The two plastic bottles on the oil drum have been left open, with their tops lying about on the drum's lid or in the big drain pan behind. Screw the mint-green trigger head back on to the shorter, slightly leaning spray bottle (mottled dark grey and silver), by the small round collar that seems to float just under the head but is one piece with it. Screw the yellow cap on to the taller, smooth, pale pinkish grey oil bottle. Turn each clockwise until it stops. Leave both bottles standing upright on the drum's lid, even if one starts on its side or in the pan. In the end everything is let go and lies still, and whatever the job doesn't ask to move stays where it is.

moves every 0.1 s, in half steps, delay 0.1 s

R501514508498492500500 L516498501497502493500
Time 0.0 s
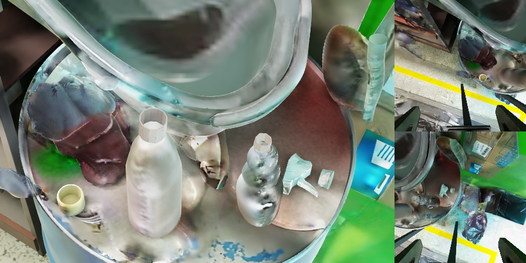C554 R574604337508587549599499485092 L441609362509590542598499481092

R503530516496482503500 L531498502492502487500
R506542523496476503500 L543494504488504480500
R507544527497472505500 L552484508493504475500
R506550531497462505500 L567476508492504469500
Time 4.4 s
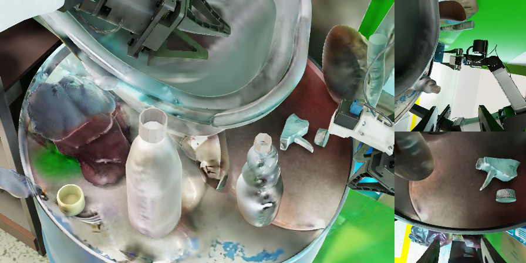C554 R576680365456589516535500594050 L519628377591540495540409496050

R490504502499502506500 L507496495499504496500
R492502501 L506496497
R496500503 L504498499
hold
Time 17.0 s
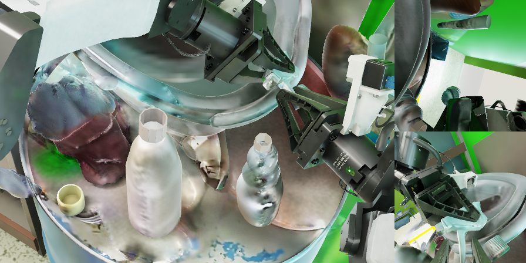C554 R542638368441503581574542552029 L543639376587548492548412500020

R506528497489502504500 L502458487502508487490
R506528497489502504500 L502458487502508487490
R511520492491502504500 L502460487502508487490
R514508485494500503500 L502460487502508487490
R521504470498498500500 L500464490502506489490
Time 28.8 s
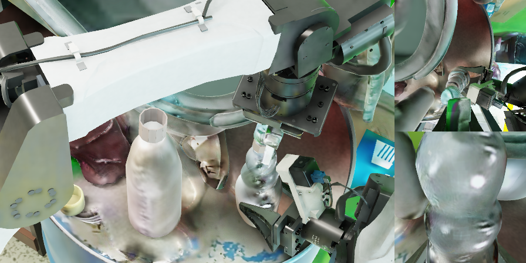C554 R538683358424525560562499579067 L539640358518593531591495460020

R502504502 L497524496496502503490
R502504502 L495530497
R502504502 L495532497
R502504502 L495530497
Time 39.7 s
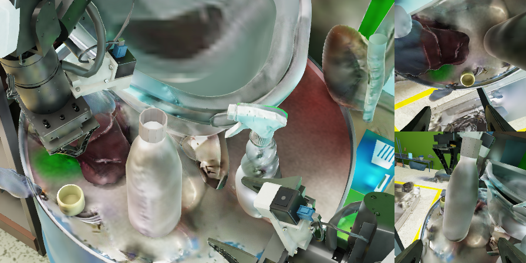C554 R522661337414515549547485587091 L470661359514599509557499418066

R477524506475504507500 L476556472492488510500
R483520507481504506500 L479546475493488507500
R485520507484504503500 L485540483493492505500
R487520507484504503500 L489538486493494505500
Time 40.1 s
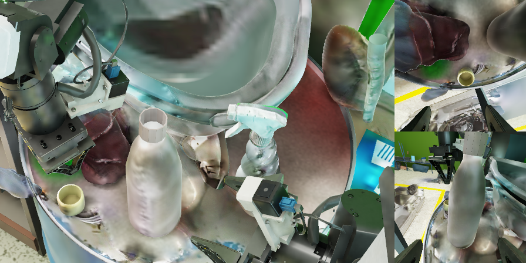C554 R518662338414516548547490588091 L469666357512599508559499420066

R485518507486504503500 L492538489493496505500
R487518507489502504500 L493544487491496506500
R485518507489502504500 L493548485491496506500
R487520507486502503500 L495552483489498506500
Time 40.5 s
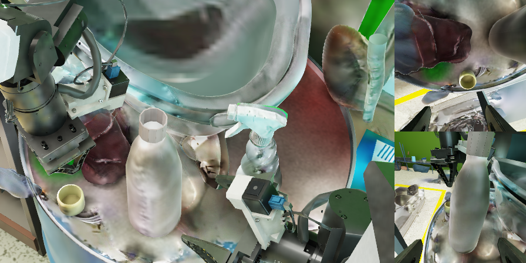C554 R515663338414515548547490588091 L469667359514598511560501420066

R491518506486502503500 L492550479487498507500
R497516507488504502500 L492544479485496507500
R501516506488504502500 L492540477487496507500
R501516504490504502500 L492538479487498507500
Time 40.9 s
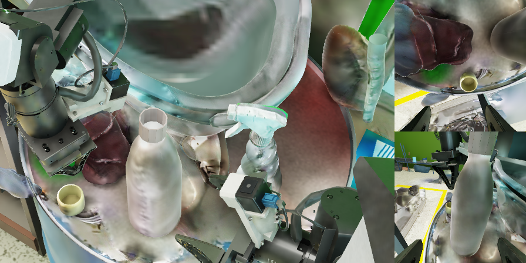C554 R514663339414516548547492588091 L469668359514599511560501420066

R501516504490502502500 L492538479487498507500
R500516502490502502500 L492538479487498507500
R500512502492502501500 L493530483489498506500
R500508502 L494518491494498503500
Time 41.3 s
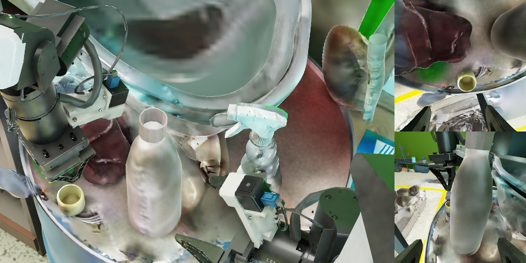C554 R514665339414517548548495588091 L469672357512599506560498420066

L497508496
L498504498
hold
hold
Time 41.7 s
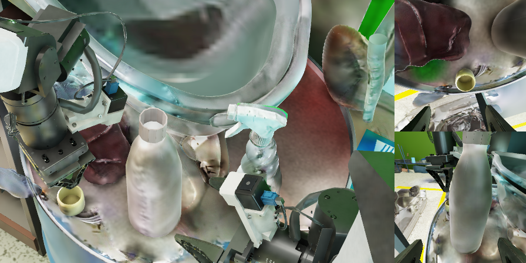C554 R514665339414517548548496587091 L468673356511599505561497421066

hold
R487516519498502498500 L504520491499502504500
R473534540496504499500 L511540484498502509500
R469546551492506500500 L512552475496504511500
R468538545490508500500 L509554482497502507500
R464524537494508499500 L503552493
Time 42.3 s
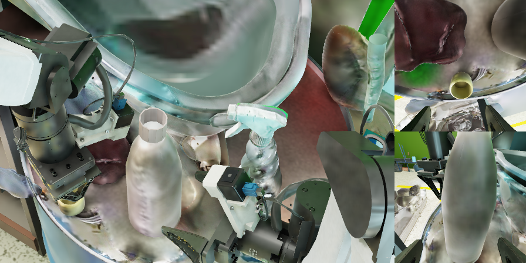C554 R509671345414519547548497588091 L470681354508600504559499419066

R463512531496508501500 L502548498
R467512531498508500500 L501546496
R476512525496508499500 L501536496
R482512522494506499500 L503528495
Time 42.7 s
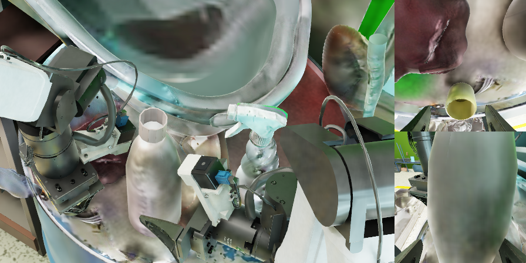C554 R502672350414518548549497587091 L470689354508600504560499420066

R490510514496504499500 L504518497
R496512509494504499500 L504512497
R499510504 L498506500498500502500
R500506502498502498500 L494502501498498502500
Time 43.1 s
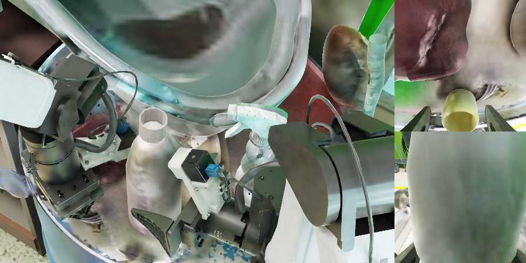C554 R500673351415519549549498587091 L470691354507600504560499420066

R502504502498502498460 L496500503500498500460
R502504500498502498460 L499498504500498500460
R502504500498500500460 L500498502500500500460
R502504498498500500460 L500498502500500500463
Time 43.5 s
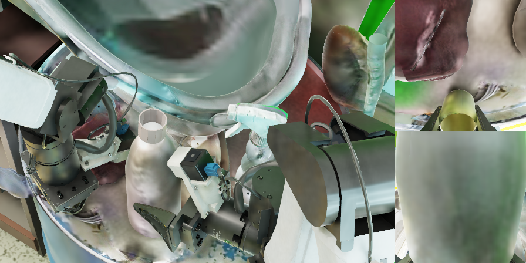C554 R500673352415519550550498586076 L470692354507600504560499420037

R502504498498500498460 L500498502500500500463
R502504500 L500498502500500500463
R502504500
hold
L508486509504500499490
L511476514506502497490
L514470520507502497490
L517464527511502496490
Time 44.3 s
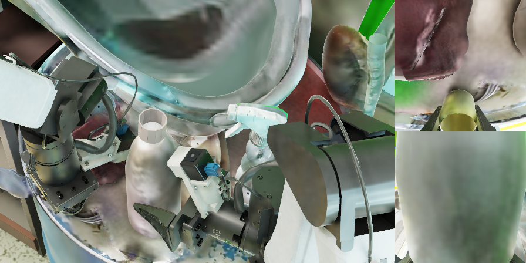C554 R500673352415519550550498586076 L470691354506600503560498420037

L520462529513502493490
L517460523511502494490
L514456520509502494490
L514454522511502494490
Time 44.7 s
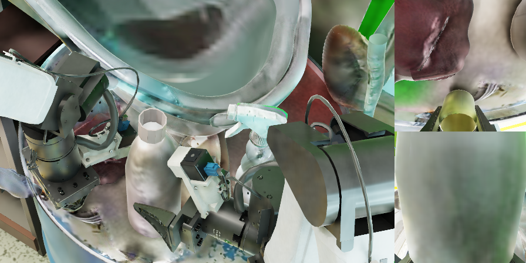C554 R500673352415519550550498586076 L470690354506600503560499420037

L515452524511502494490
L514456522511502496490
L514462522511502496490
L514468520511502496490
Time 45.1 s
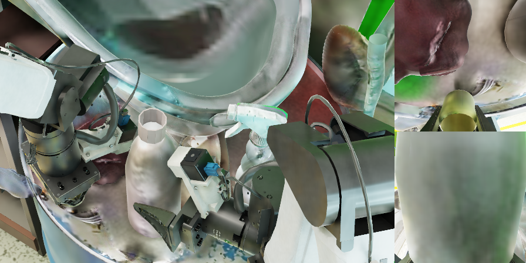C554 R500673352415519550550498586076 L471687355507600504560499420037

L514470518511502494490
L512472518509502494490
L511472516509502496490
L511476516507502497490
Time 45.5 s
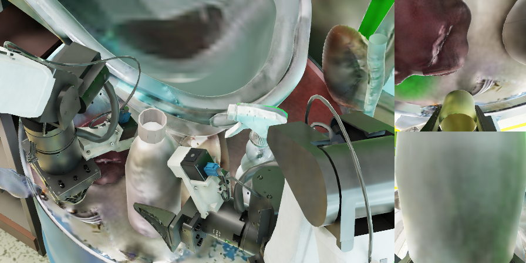C554 R500673352415519550550498587076 L471685356507600506560500420037

L508486509
L503494504
hold
hold
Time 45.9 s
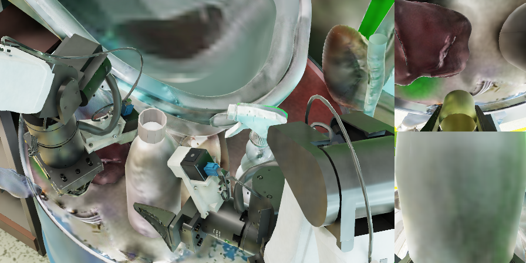C554 R500673352415519550550498587076 L472683357508599507560501420037

L500472492500484498490
L503444481499468494490
L505424485500454492490
L508422490500448492490
L509430492497444493490
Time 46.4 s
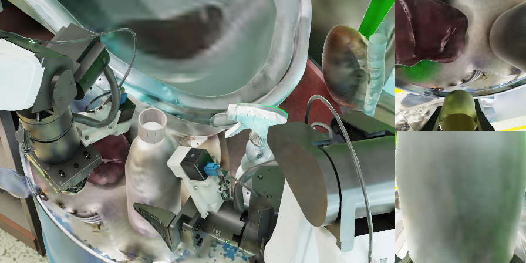C554 R500673352415519550550498587076 L472672353509599508572499430037

L507436495495442495490
L510438498497440493490
L513436502497440493490
L512436500497440493490
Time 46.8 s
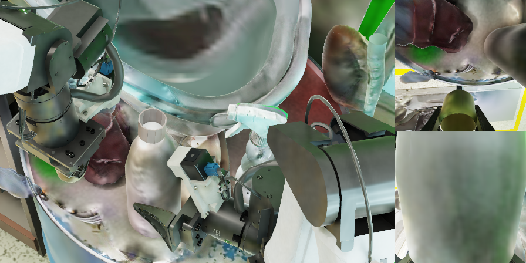C554 R500673352415519550550498587076 L473661351509599507588496452037

L514438501495440493490
L516442499495440493490
L516444501493440493490
L518448499493440495490
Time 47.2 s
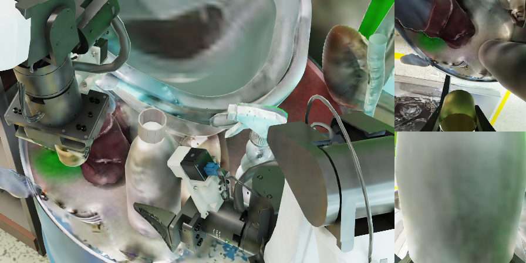C554 R500673352415519550550498587076 L475650350509599506597493478037

L518454501491440496490
L520456498491440498490
L520458498489440498490
L526462497489440498490
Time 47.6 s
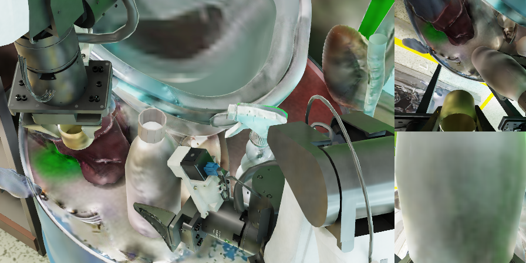C554 R500673352415519549550498587076 L477639349509599507599490505037

L528468499489438498490
L534472496489438498490
L536474495488438500490
L544482494488438500490
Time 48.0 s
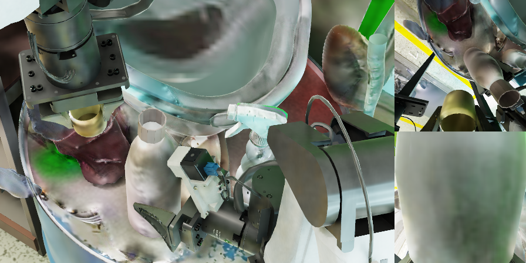C554 R500673352415519549550498587076 L482630347510599507594488531037

L548488495490438500490
L548498495490440502490
L542506498490446502490
L535514504491452504490
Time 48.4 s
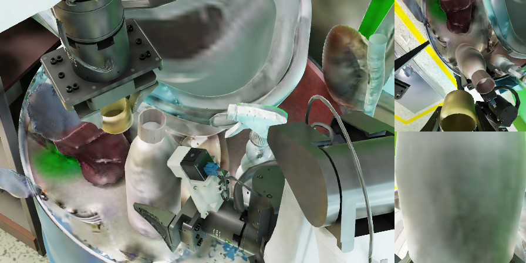C554 R500673352415519549550498587076 L491626345512599507583486554037

L522518506491464506490
L517518505493470505490
L517516505493474505490
L519516505495476507490
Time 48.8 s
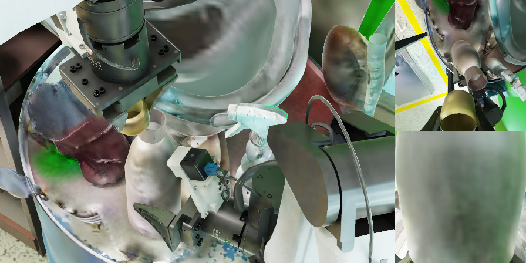C554 R500673352415519549550498587076 L494625344512599506574487566037

L520518507495478507490
L517518505495478507490
L515518505495478507490
L511518506495482507490
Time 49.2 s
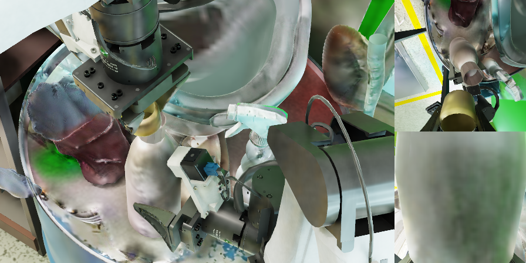C554 R500673352415519549550498587076 L497625344512599507567487573037

L506520509495488507490
L502522510496492509490
L502522510496494509490
L502522510496496509490
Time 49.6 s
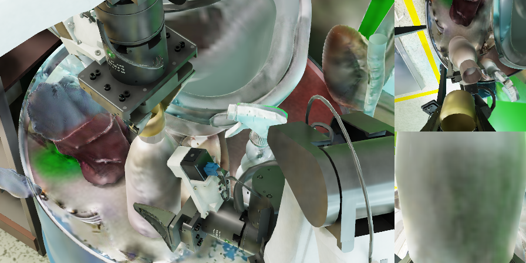C554 R500673352415519549550498587076 L498625344512599507564487575037

L501522508496496509490
L499518506497498507490
L499510504
L498504502
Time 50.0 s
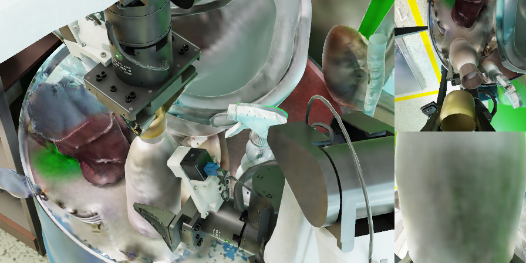C554 R500673352415519549550498587076 L498627345509599506564490576037

L498504500
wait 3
L497508515497492505490
L491512530494484511490
L497514539494482513490
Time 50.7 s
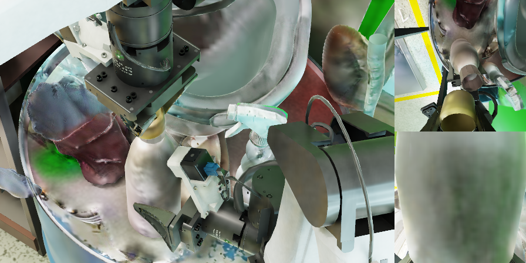C554 R500673352415519549550498587076 L498629345505600503563494578037

L498510543498482511490
L503506536503486504490
L504506530504488501490
L501518514501492504490
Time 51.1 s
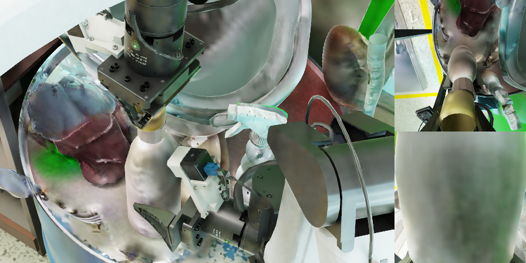C554 R500673352415519549550498587076 L498631350499600501557500582037

L496530503495496507490
L494530501493498507490
L497538494495500505490
L498548490
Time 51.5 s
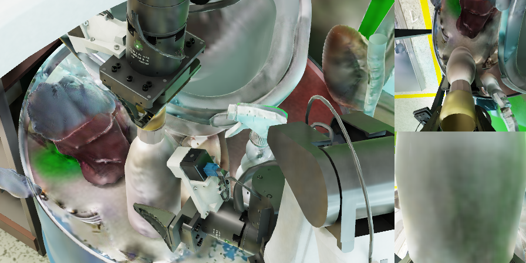C554 R500673352415519549550497587076 L498632351499600502556499583037

L498548490494500503490
L496554491489500508490
L498560490486500511490
L500566490484500513490
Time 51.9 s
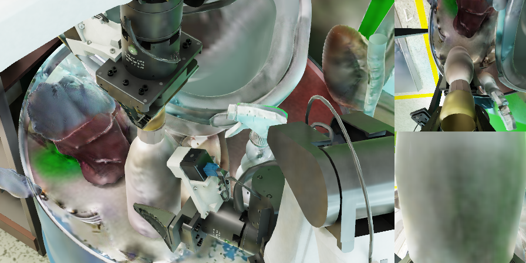C554 R500673352415519549550498587076 L498632351502600505556495583037

L500572488482500514490
L502576487480500514490
L504578487480502514490
L504580487478502514490
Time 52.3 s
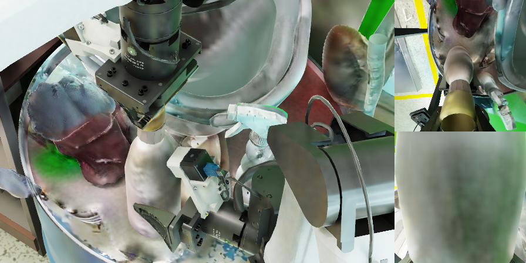C554 R500673352415519549550498587076 L498632351503600505556494583037

L504580487478502514490
L504578487478502514490
L504578487478502514490
L504578487478502514490
L504580487478502514490
L504578487478502514490
L504578487478502514490
L504578487478502514490
R498494502502500502490 L502552487483502509490
R499488506505502503490 L502526487491502504490
R500484510507502503490 L502500487496500499490
R501478514509502504490 L500476488499500494490
R501478514509502504490 L498468490501502494490
R498478513507502505490 L499458494501502494490
R498480513509502504508 L500448498506502489490
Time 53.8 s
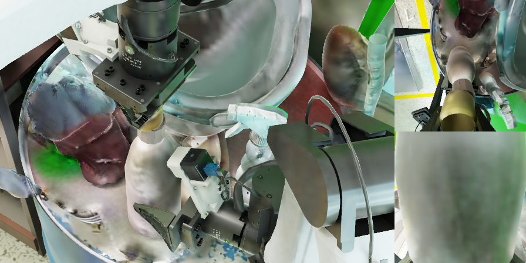C554 R500673352415519549550498587076 L497629350502600505556495583037

R498480513509502504500 L498444498509502484490
R498480513509502504516 L498462498508504486490
R498480513509502502515 L495474495506506487490
R513478495509500502509 L497470494507508480490
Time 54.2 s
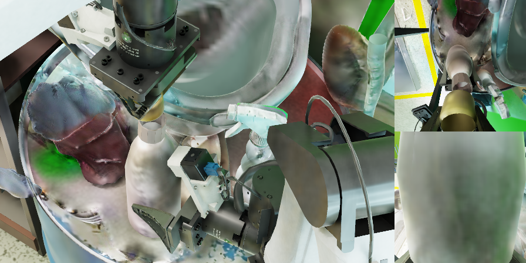C554 R500672352415518550550497586091 L497626350504600507556492582037

R529478480508498500500 L499468492507512474490
R547478459506498499500 L502470489507516470490
R557480447504496499500 L506474487504520469490
R542482453506492499500 L505480485501518475490
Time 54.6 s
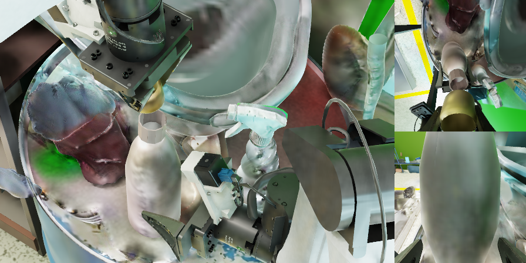C554 R507671347417519552553499585091 L497622350516598511558482580037

R538470454507490503500 L507480484501522471490
R541460448507490505500 L511476484502524465490
R534464453505490505500 L507476484502524469490
R525454461500488512500 L510472478503528463490
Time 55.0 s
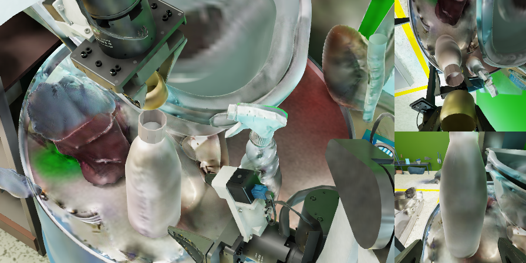C554 R514666341417517552553499585091 L498621350528595510560474575037

R520444466493488520500 L516472479504532457490
R520422478495488525495 L516472477503536453490
R516416487493488528495 L519470472503538453490
R508442490490488522500 L517474472503532463490
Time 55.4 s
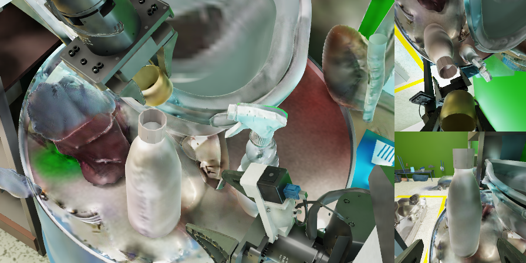C554 R518655338414508550551503586087 L499619350546588507563461568037

R507440493488488521495 L517474472505532460490
R510426498488490523495 L518472474506532456490
R511432502493492518500 L512474475505526462490
R512432500491492518494 L515470473507530460490
